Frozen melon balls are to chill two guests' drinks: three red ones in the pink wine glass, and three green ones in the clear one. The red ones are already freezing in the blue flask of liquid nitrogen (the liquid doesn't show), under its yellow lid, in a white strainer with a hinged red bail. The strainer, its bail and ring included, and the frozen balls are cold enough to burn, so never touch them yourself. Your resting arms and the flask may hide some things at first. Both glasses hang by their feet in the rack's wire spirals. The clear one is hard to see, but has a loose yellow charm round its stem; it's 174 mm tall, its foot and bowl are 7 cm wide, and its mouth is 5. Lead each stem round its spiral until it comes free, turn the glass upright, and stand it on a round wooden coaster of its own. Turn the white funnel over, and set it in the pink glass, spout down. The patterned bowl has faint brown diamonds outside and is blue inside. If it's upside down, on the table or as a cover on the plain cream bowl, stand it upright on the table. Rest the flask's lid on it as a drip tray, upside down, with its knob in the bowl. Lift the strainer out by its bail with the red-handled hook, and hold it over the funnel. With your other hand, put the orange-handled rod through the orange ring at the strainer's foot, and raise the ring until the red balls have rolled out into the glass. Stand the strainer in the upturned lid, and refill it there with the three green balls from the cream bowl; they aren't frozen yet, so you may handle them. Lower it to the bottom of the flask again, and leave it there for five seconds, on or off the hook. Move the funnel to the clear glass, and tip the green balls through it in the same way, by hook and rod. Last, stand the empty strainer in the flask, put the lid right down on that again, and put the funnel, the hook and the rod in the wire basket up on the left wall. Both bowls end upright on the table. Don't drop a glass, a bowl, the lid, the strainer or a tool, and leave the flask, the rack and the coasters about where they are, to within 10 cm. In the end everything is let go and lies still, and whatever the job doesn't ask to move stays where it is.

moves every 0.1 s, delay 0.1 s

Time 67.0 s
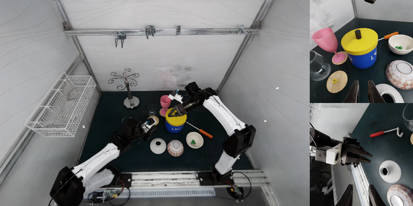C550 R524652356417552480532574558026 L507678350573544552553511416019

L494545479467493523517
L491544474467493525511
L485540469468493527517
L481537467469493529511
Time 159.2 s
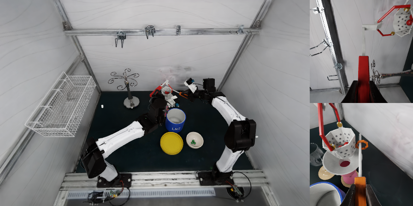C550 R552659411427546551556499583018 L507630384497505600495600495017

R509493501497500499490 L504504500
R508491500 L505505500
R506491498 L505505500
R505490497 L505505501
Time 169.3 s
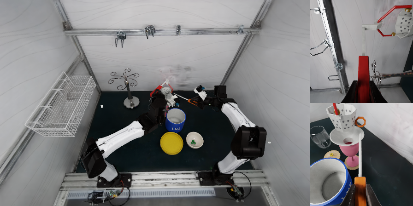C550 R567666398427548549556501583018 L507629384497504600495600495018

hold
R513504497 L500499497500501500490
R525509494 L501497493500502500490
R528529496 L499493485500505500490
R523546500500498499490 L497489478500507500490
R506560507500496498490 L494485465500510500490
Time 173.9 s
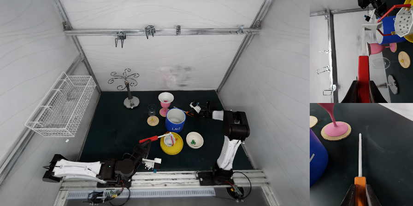C550 R573714406428552546553500585018 L498661323555509583487599498018

R500517499 L501495500500500497490
R499515498 L501496500
R500509499 L501500500
R500505500 L500504500
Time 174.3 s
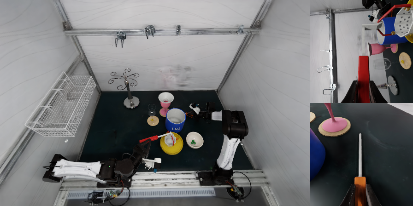C550 R573717406428552545553500585018 L498660323555508583490599498018

R500504499500500501514 L500508500
R500504499499500501513 L500511500
R500505498499500501516 L500512500
R499505497 L500512500
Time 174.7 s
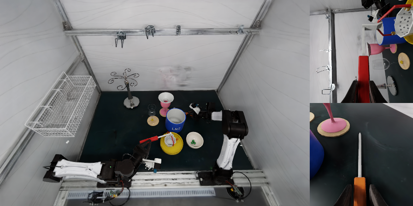C550 R573717406428551546553499585031 L498663323555508583490599498018

R500486499500500501500 L500512500
R500467501501500500500 L500511500
R500455491497504501500 L500508500
R500444483494509501500 L500506500
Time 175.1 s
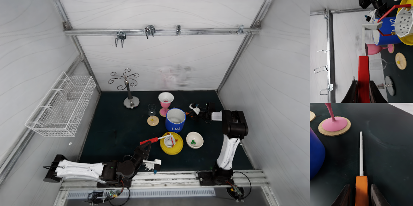C550 R573717405428552545553501585034 L498666323555508583489599498018

R501445469489519501500 L500505500
R503460456482527501500 L500506500
R506476448476533501500 L500505500
R510482450474537501500 L500504500
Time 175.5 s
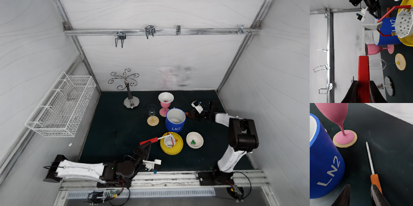C550 R572702395433555550564509576034 L498667323555507583491600498018

R513484451474539500500 L500504500
R514484450474540500500 L500504500
R515487450474541500500 L500504500
R517490450474541500500 L500504500
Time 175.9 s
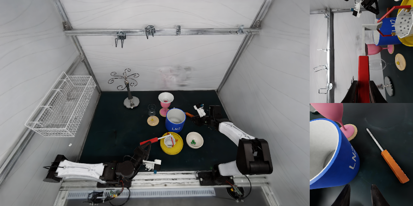C550 R572694377451567556586525545034 L498667323555506583492600498018

R517493453474542500500 L500504499
R517496456474542500500 L500503500
R515500460474542499500 L500503500
R515500465475543499500 L501502500
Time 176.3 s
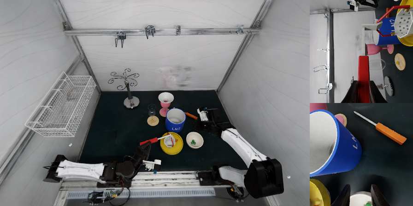C550 R572693363468581550594533508034 L498667323555507583491600498018

R513500471477543498500 L500502500
R513502474478544498500 L500502500
R511505478478543497495
R510508481478543497495
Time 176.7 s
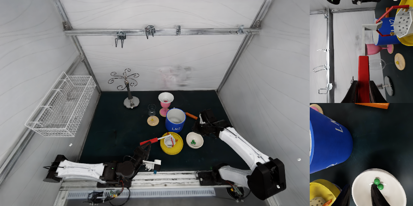C550 R571695354483592536590530468032 L498668323555507583490600498018

R509508482479543496500
R508507482480542496500
R507506481480542496500
R506505481480541496500
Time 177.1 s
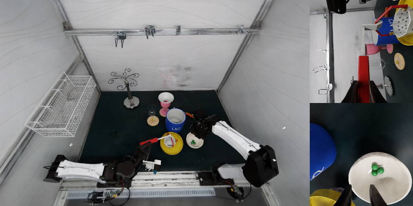C550 R569700350493598517572517432029 L498668323555507583490599498018

R505503482482536496500
R504502483485531497500
R505498487490521497500
R506495491495513497500
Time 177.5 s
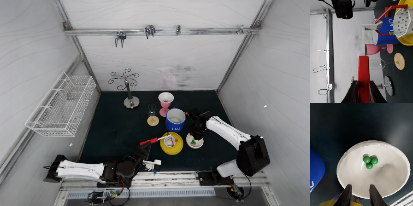C550 R569703346497600501548503413029 L498668323555507583490599498018

R506492495498507497500
R506492497499505496500
R506492497499503496500
R506492498500502496500
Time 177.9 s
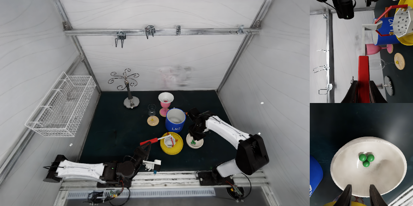C550 R569702345497600500544501410029 L498668323555507583490599498018

R507495498500501496500
R507497498500501496500
R505498499
R503498501
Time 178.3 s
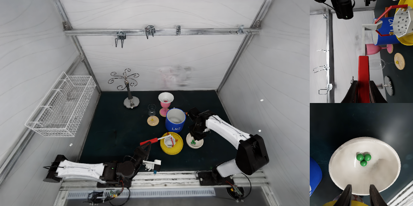C550 R570701344499600498542499409029 L498668323555507583490599498018

R501498501
R500498502
hold
hold
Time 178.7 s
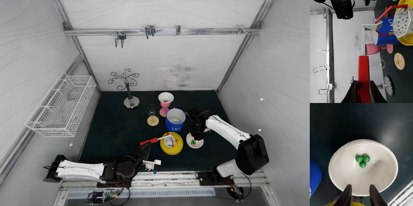C550 R571701344501600499542499409029 L498668323555507583490599498018

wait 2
R499510498
R499520497
R499529495
R499534494
R498524498
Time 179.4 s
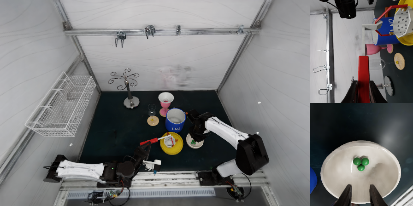C550 R571706343501600498543498410029 L498668323555507583490599498018

R498515501
R498508503
R500508500
R501508498
